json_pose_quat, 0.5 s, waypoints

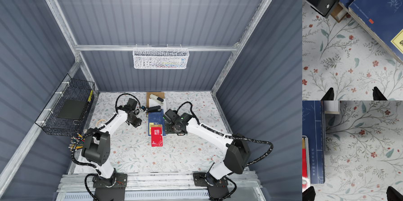R 271 -103 139, 31 -3 -95, 0 -100 3, 92. L 352 153 107, 23 -25 -94, -72 -69 1, 51. Camera -98 55 913, 63 -1 -78, -1 -100 0
{"right": {"position": [0.271, -0.103, 0.139], "rotation": [0.017, 0.987, 0.003, 0.158], "gripper": 0.092}, "left": {"position": [0.352, 0.153, 0.107], "rotation": [0.071, 0.907, -0.385, 0.157], "gripper": 0.051}}

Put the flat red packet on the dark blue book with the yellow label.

{"right": {"position": [0.272, -0.106, 0.148], "rotation": [0.005, 0.986, 0.003, 0.168], "gripper": 0.093}, "left": {"gripper": 0.052}}
